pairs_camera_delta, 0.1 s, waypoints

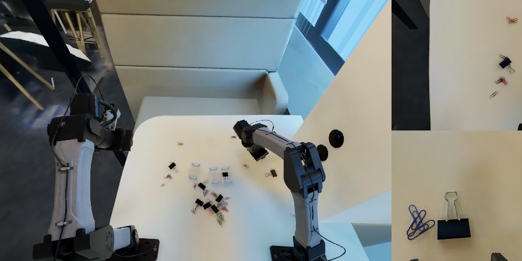R 322 110 934, 54 34 77, 39 71 -59, 53. L -271 42 648, 2 19 98, 100 2 -2, 92. Camera 846, 1 -63 -78

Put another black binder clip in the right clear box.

R: position x=+9 y=+12 z=+17 rotation rx=+0.0 ry=-0.7 rz=-0.2 grip=+1 | L: position x=+0 y=+0 z=+0 rotation rx=+0.1 ry=+0.0 rz=+0.0
